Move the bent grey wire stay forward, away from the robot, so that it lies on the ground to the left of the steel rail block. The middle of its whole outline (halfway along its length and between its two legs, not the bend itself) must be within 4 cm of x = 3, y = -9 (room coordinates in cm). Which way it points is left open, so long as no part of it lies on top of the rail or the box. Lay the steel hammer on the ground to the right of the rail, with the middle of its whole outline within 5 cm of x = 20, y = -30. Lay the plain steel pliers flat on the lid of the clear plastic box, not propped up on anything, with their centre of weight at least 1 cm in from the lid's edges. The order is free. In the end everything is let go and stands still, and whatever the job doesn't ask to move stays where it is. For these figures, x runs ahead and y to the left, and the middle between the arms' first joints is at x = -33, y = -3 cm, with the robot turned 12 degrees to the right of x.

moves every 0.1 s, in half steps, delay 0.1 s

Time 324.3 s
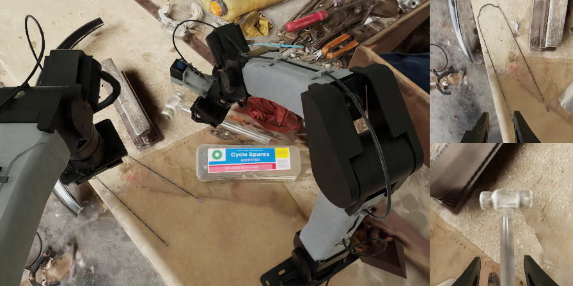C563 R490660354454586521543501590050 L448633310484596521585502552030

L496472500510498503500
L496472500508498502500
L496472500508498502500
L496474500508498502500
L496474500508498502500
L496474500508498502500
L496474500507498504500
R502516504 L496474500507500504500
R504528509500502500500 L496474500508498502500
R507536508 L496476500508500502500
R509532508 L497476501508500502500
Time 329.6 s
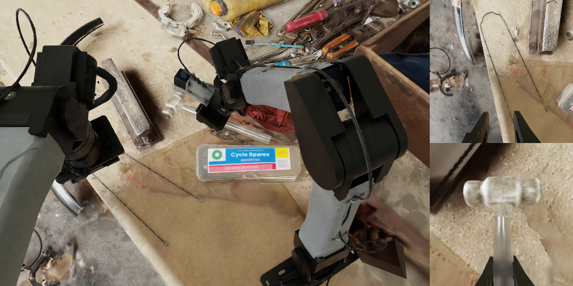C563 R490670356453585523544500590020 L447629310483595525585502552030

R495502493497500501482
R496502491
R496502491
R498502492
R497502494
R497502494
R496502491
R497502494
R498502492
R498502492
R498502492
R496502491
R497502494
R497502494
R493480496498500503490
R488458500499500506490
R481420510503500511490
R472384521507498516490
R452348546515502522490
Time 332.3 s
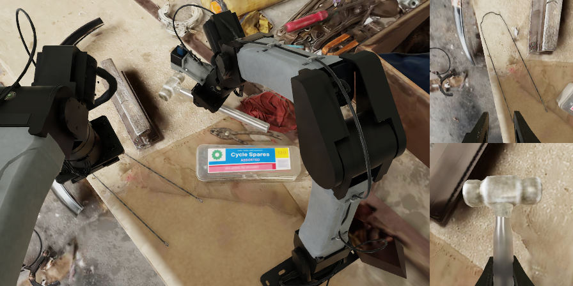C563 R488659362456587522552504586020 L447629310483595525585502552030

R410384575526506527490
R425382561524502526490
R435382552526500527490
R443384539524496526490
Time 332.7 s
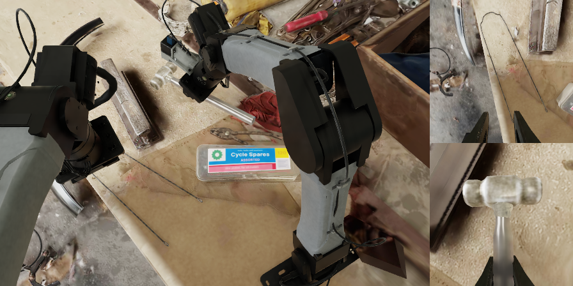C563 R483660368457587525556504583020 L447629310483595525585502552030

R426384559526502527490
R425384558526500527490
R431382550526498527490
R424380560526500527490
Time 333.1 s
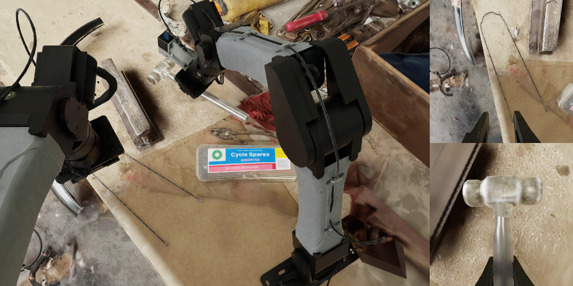C563 R480660371458587527560504580020 L447629310483595525585502552030

R426378559529500526490
R431378550529498526490
R424378555527500525490
R426378556527500525490
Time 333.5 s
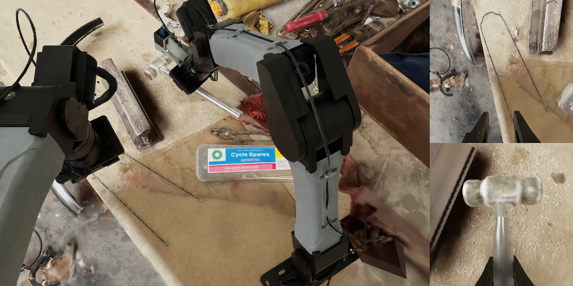C563 R477660375459587529562503578020 L447629310483595525585502552030

R432378549526498527490
R439376538526496527490
R441374538527494525490
R442374536527494525490
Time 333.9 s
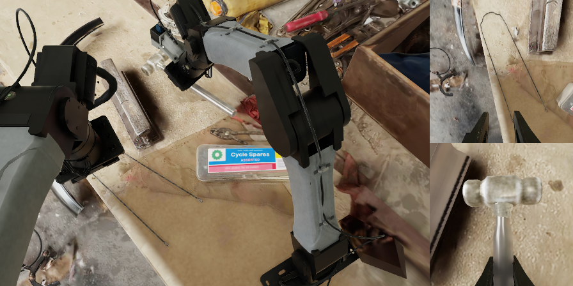C563 R475661378460586531565503576020 L447629310483595525585502552030

R426374556529500526490
R427374555529500526490
R432374546529498526490
R424372555527502525490
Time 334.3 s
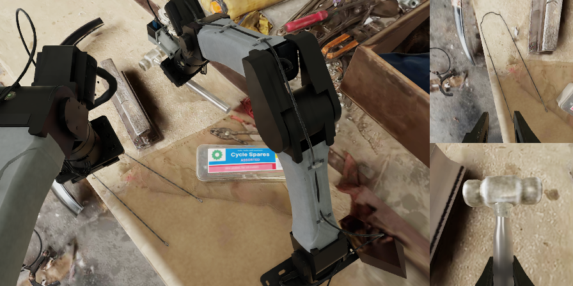C563 R472662381461586532567502574020 L447629310483595525585502552030

R427370555529500526490
R432370549529498526490
R444370532527494525490
R447366532529494526490
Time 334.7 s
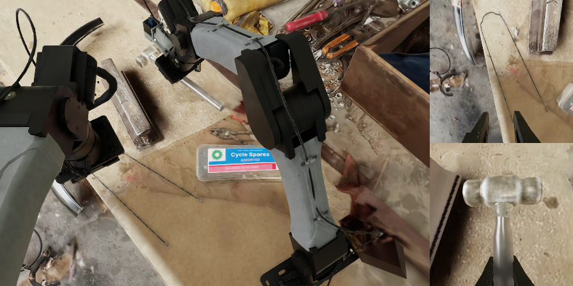C563 R470662384462586534569502573020 L447629310483595525585502552030

R445366531529494526490
R446366529527494525490
R446366529527492525490
R445366531529492526490
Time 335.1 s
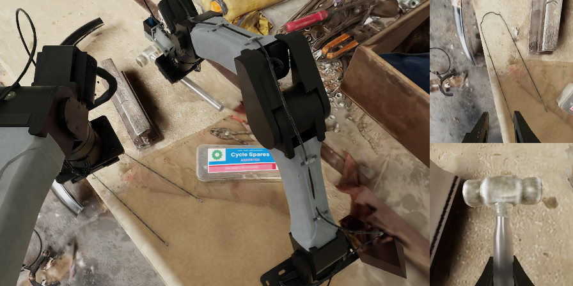C563 R470662384462586534569502572020 L447629310483595525585502552030

R446366529529492526490
R446368529527492525490
R446368529527492525490
R446368529527492525490
R446368529529492526490
R500500500500500500490
hold
R493490500
R479454513510496510490
R475442515512496511490
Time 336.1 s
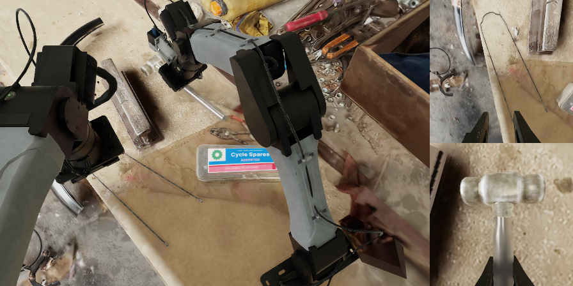C563 R472669382467589530570502571020 L447629310483595525585502552030

R475442515512496511490
R470422520517498514490
R464400526523498520490
R458370533529500526490
R449340540537500533490
R450342538535500532490
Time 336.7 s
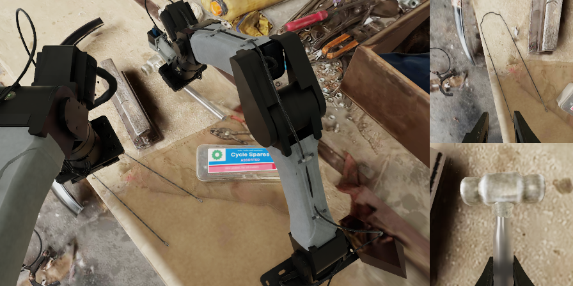C563 R472669383466589532571502571020 L447629310483595525585502552030

R452346530532498528490
R458350524529496526490
R460350525529494526490
R458350524529494526490
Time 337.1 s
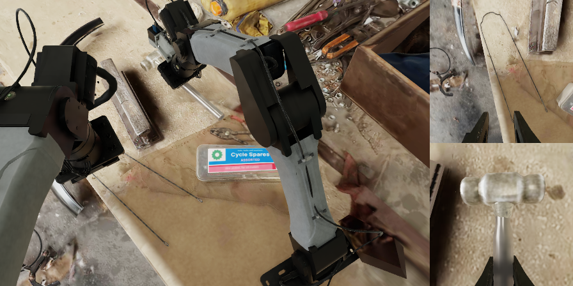C563 R471668384466588534572502569020 L447629310483595525585502552030

R456350523529494526490
R456350523529494526490
R458350524529494526490
R458350524529494526490
R456350523529494526490
R456350523529494526490
R456350523529494526490
R458350524529494526490
R500500500500500500490
R500500500
R496492500
R489484503
R489486503
R479464513508498507490
R469444521510498510490
R449432540514498512490
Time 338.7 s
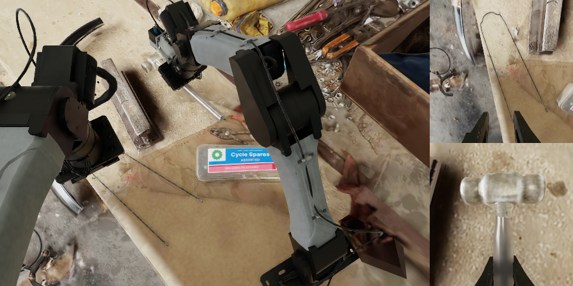C563 R472669384467588533573502569020 L447629310483595525585502552030

R431420559519498515490
R427414566521498519490
R417416567521498519490
R409414570521498519490
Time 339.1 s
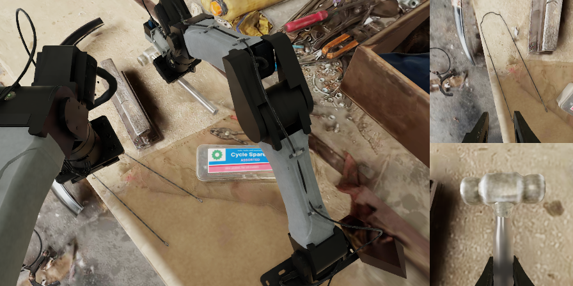C563 R467669390467588534573502568020 L447629310483595525585502552030

R405414572523498520490
R419428557521500519490
R432438546519500515490
R449438533517500514490
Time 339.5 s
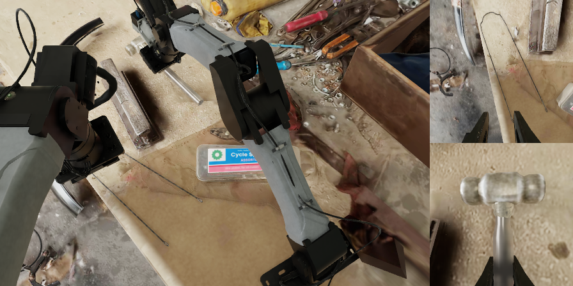C563 R459669398464586537574501567020 L447629310483595525585502552030

R462450522514498512490
R470460512510498510490
R472466512511498509490
R474472508511496509490
R476476505509496508490
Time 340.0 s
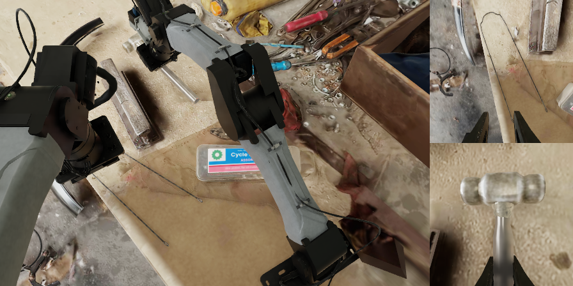C563 R457669400464585538575501567020 L447629310483595525585502552030

R480482502508496507490
R484488495504496505490
R486492492502496504490
R486494492
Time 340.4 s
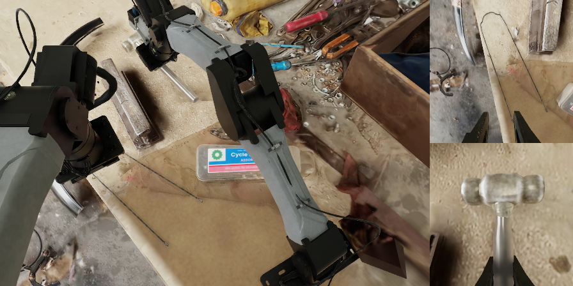C563 R457669400463584540575501567020 L447629310483595525585502552030

R488494493
R488494493
R486494492
R486494492
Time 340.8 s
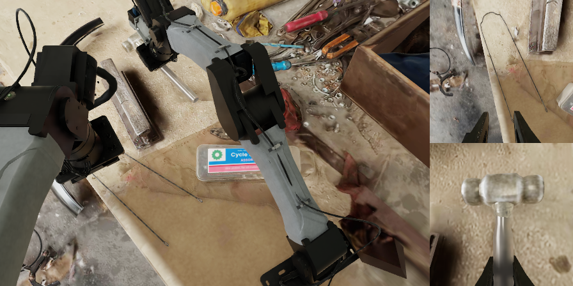C563 R457669400463584540575501567020 L447629310483595525585502552030

R486494492
R488494493
R488494493
R488494493
R488494493
R486494492
R488494493
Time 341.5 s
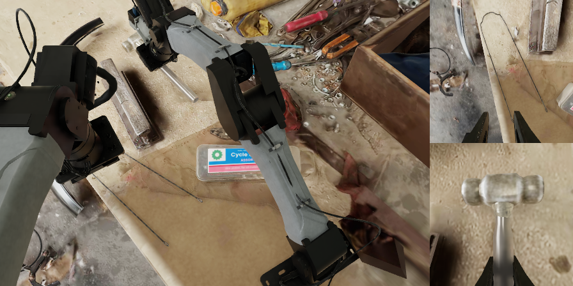C563 R457669400463584541575501567020 L447629310483595525585502552030

R488494493
R488494493
R488494493501496503534
R488494493501496503534
R491494492499498502524
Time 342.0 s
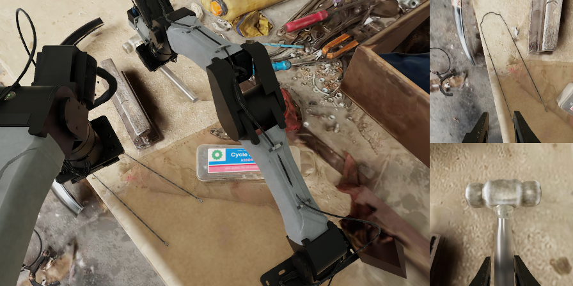C563 R455669400462583541574501567040 L447629310483595525585502552030

R502496497
R505494499
R505494499
R506478497
R507462495
R511428493
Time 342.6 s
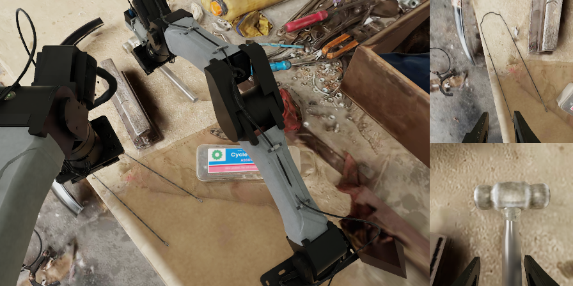C563 R455669399462583540574501568052 L447629310483595525585502552030

R513394494
R523360484504494500500
R533328475507490500500
R555338453508480493500
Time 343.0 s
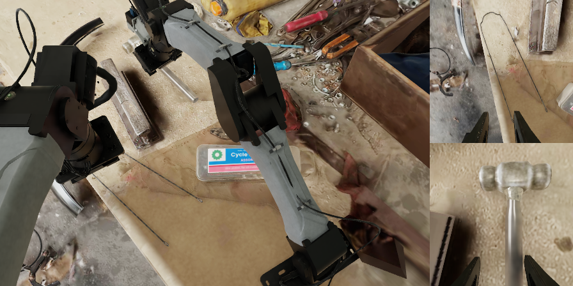C563 R459661392468589531573503569052 L447629310483595525585502552030

R569364441509472489500
R591412419500468479500
R605454411493466473500
R609478411490464469500
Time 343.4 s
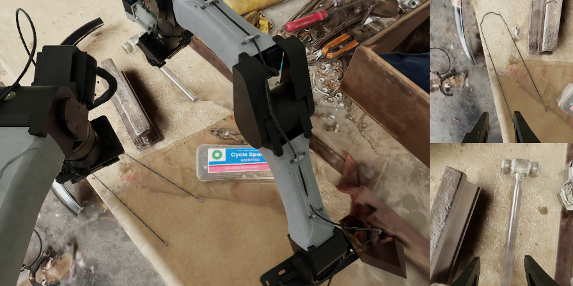C563 R470645378471592525562498579052 L447629310483595525585502552030

R609478411490464469500
R607468412494462471500
R607464414496462470500
R612464415496462470500
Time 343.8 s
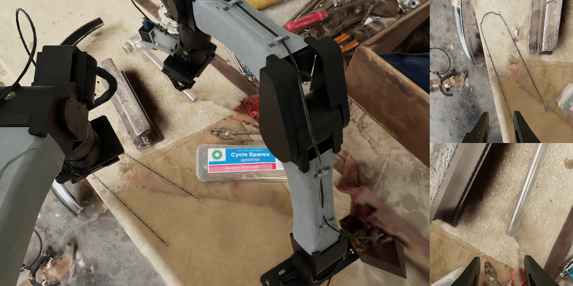C563 R484644362481598512548499588052 L447629310483595525585502552030

R613470413496462467500
R604504424495466469500
R594534434496468470500
R568564463497478477500
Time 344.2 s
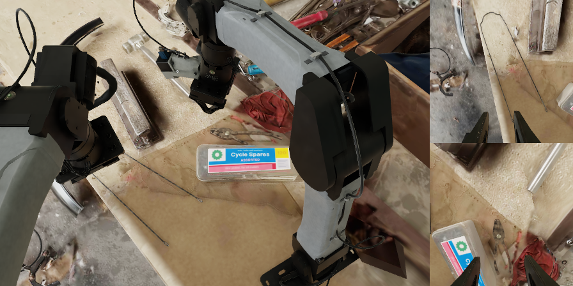C563 R499643346494600504531498595052 L447629310483595525585502552030

R543574490499486486500
R525560505501492491500
R522544506500496493500
R518526508500500493500
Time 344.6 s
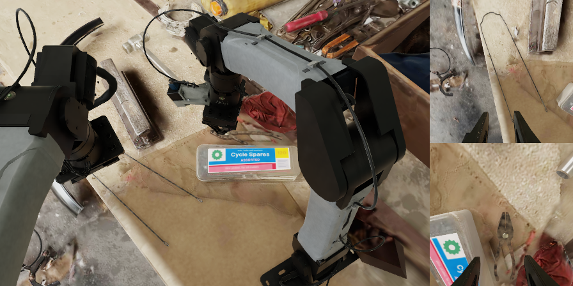C563 R503655343499600503523497597052 L447629310483595525585502552030

R518514506497500494500
R518508506497500494500
R518508506499500495500
R518508506497500494500
R518508506497502494500
